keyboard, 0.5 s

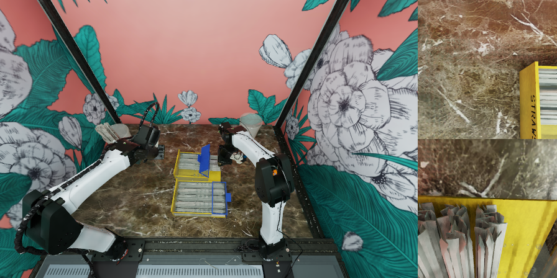R 64 708 423, -26 97 0, -4 -1 -100, 26. L -237 620 429, 4 82 57, 100 -3 -3, 34. Camera 799, 1 77 64, 100 -1 0

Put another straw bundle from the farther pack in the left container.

L> d38 f25 s5 k5 e1
